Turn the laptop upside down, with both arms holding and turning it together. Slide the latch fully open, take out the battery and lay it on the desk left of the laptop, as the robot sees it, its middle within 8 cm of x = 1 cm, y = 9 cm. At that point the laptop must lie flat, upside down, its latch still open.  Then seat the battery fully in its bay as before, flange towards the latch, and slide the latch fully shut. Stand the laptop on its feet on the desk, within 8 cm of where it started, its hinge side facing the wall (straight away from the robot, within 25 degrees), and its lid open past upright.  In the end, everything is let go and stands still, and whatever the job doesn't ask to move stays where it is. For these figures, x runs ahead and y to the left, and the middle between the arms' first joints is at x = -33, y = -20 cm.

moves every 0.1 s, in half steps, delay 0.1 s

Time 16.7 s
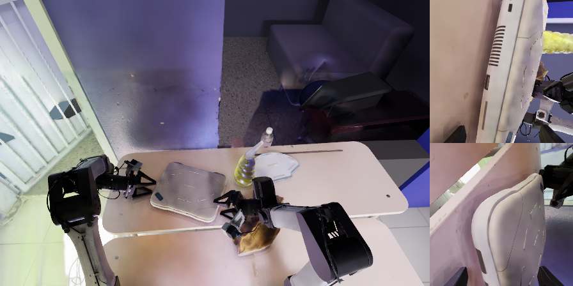C547 R504693348413544522461411525064 L445692367590541513541409505065

R487508505504500500496 L517506495499500503496
R489508505504502500500 L516506496
R485506506504502500500 L517504493500498500500
R485504506507502501500 L519502494
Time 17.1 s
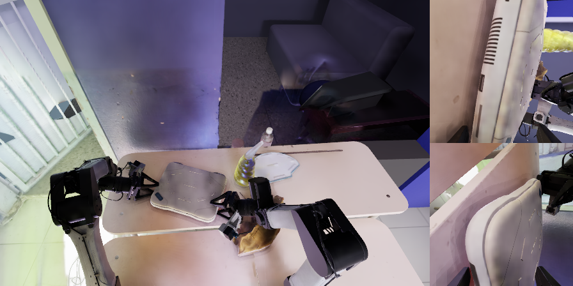C547 R502693348412543522462410522060 L448693367590541513540409505060

R486506508507500501500 L521504493
R485506506 L517504495
R486506508 L517504495
R488508507 L517502493
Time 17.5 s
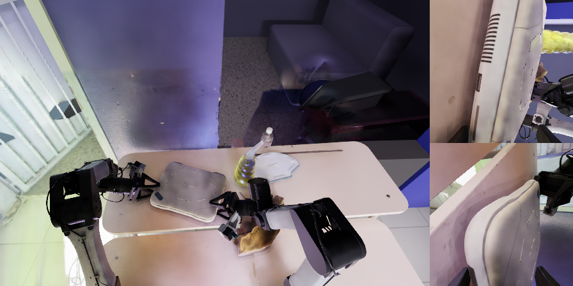C547 R501693348412541522463409520060 L448693366590541514541409505060

R490506507 L517502493
R490508507 L517502493
R490506507 L517504493
R490506507 L517502493
R490506507 L517502493
R490506507 L517504493
R490506507 L517502493
R490506507 L517502493
R490506507 L517504493
R490506507 L517502493
R490506507 L517502493
R493510503501502497495 L513506495498504501495
R496514500501502497495 L509510496498504501495
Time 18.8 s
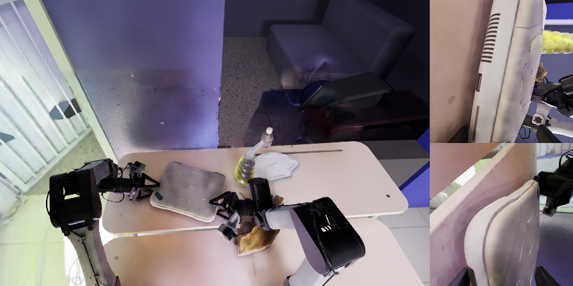C547 R501693348412541522463409520058 L448693366590541514541409505058

R498516496501502497490 L506512498497502499490
R501516493501502497490 L504512498498502496490
R503516492501502497490 L502514499498502496490
R505514491502500499490 L500512500498502496490
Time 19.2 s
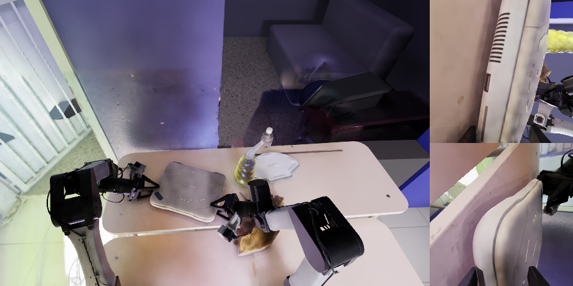C547 R502695348412542524462409519044 L448695366590543513542409505044

R503512492500500500490 L501510502498500496490
R502508495500500500490 L503506501498500496490
R502504495498498501490 L504502500498500496490
R500504496497498499490 L505502502498500496490
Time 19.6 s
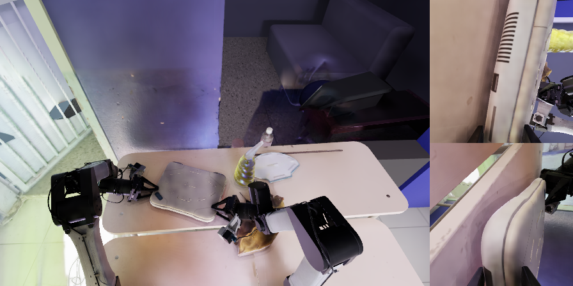C547 R502696347413542525462409518034 L447696366590542513542409505035

R500504496497498499495 L505502502498500496495
R500504496497498499495 L505502502499500498495
R500504496497498499495 L505502502499500498495
R500504496497498499505 L505502502499500498505
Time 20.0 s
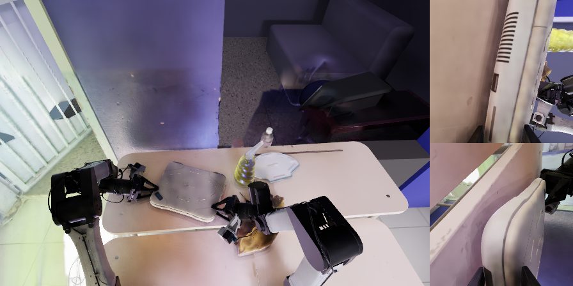C547 R502696347413542525462409518034 L447696366590542513542409505035

R500504496 L505502502
R500504496 L505502502
R500504496 L505502502
R500504496 L505502502
R500504496 L505502502
R498490496494502507500 L507488501492496492500
R497476499492506512500 L508474503487494486500
R498462501488510518500 L510460504481492482500
R496450502486512523500 L512448503477490477500
R495436504484514529500 L515436504471486473500
R493426505482514534500 L516424506467484468500
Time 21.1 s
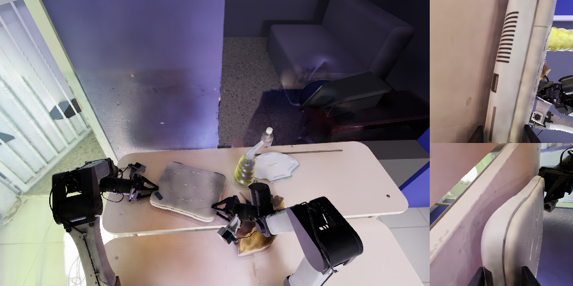C547 R502695347413540528465409521034 L447695366590542511541409507035

R492430506485510530500 L515428504470482469500
R492436506489506526500 L515434504474482470500
R490440507493504525500 L515438504477482473500
R490442507494502522500 L515438504479482472500
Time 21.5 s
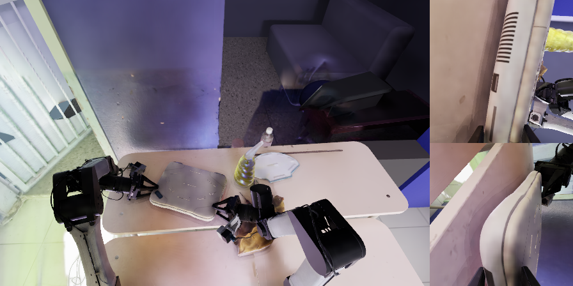C547 R503694347412538530470409527034 L447694366591541509540409510034

R490442507494502522500 L515438504479482472500
R490442507496500521500 L515438504479484472500
R490444507498500520500 L514442503480484474500
R490448507501498517500 L514444503483486475500
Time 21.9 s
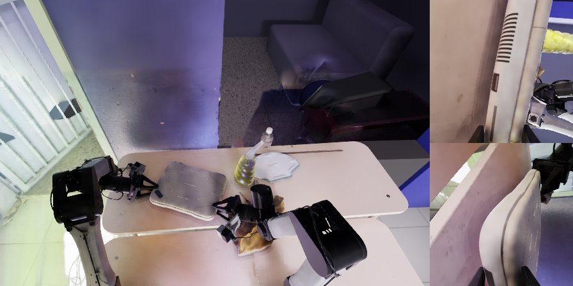C547 R503693346412536530475410535033 L447692367591539510538409515033

R490454507504496516500 L514450503485488476500
R487458514517496510505 L520452502493492479505
R487460521525496507500 L523452503496494480500
R488460523530496505505 L525452502498494479500
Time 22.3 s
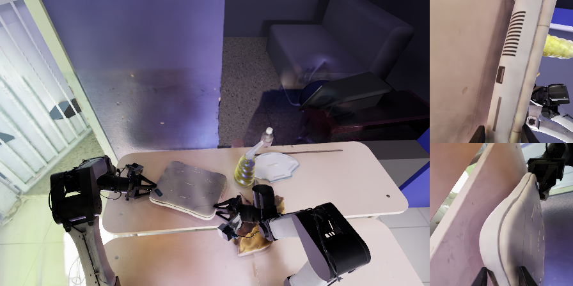C547 R503692345411536527478413544028 L445692367591539512537409521030

R486460523532496504500 L529452503498496479505
R487458525535496505505 L532452504501496478500
R487458525535496505500 L532452504501496478505
R487458525535496505500 L532452504501496478500
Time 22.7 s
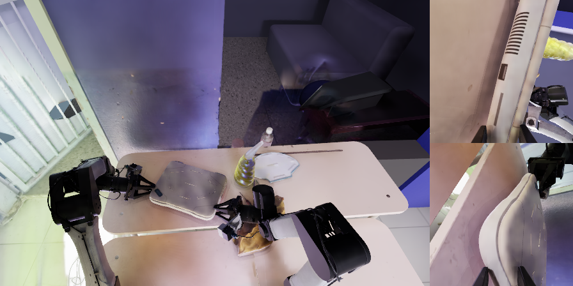C547 R503692345411536527478413544028 L445692367591540512537409521030

R487458525534496503500 L532452504501496478500
R500500500500500500500 L500500500500500500500
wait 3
R498506501505498496500 L503504501503502501500
R498512501508496494500 L503512501505502502500
R498518501511494491500 L504518500508504503500
R496526502514492487500 L504524500510504504500
R496530502517492484500 L504528500513506505500
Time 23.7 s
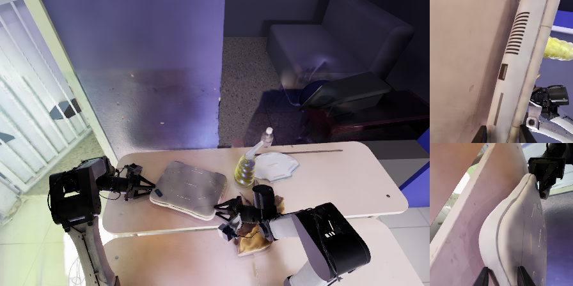C547 R503693345411537527476412542027 L445694366591540512538409519029

R494532502517492484500 L506532499514506507500
R499522507519492483500 L505518502514506507500
R503510512519492483500 L505506502514506507500
R507502517519490483514 L504496505514506507514
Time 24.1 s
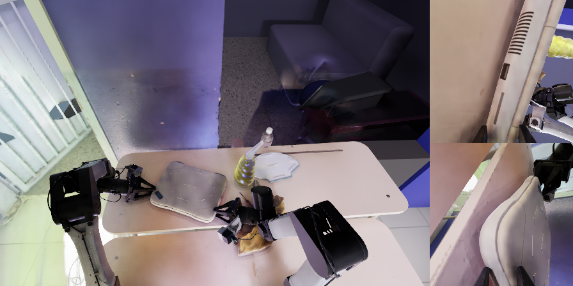C547 R503695344412539526472412538026 L445695366590541512539409516029

R510496519523490482514 L504490505517508508512
R515496520522492480529 L502484506522508510528
R520500517522494480520 L495482509524510511520
R519506514516496482511 L494488507523510514511
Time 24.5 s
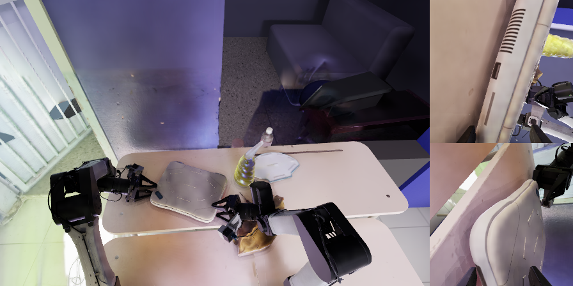C547 R503691346412540524467410529059 L446693366591540512538409515059

R518520507510498483500 L490500507521508513500
R517526504506500484500 L488500507520506511500
R515524504505500487500 L488500507520506511500
R514520507508502488500 L488500507520506511500
